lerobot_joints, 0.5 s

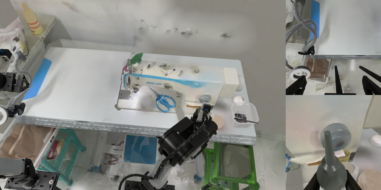R joints -43 106 30 57 -34 -10, 366 -465 48, 95 -13 -27, -14 -99 -1, 40. L joints 13 77 99 -83 7 11, 278 296 279, 49 0 -87, 1 -100 1, 93. Camera -164 -241 931, 56 6 -83, 10 -99 0
{"right_j1.pos": -42.9, "right_j2.pos": 106.4, "right_j3.pos": 30.3, "right_j4.pos": 57.1, "right_j5.pos": -33.6, "right_j6.pos": -10.1, "right_grip.pos": 43, "left_j1.pos": 13.2, "left_j2.pos": 76.9, "left_j3.pos": 98.7, "left_j4.pos": -83.0, "left_j5.pos": 6.6, "left_j6.pos": 11.0, "left_grip.pos": 100}

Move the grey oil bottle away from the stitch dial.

{"right_j1.pos": -42.5, "right_j2.pos": 106.0, "right_j3.pos": 30.7, "right_j4.pos": 56.5, "right_j5.pos": -32.7, "right_j6.pos": -10.4, "right_grip.pos": 28, "left_j1.pos": 13.2, "left_j2.pos": 76.9, "left_j3.pos": 98.7, "left_j4.pos": -83.0, "left_j5.pos": 6.6, "left_j6.pos": 11.0, "left_grip.pos": 100}
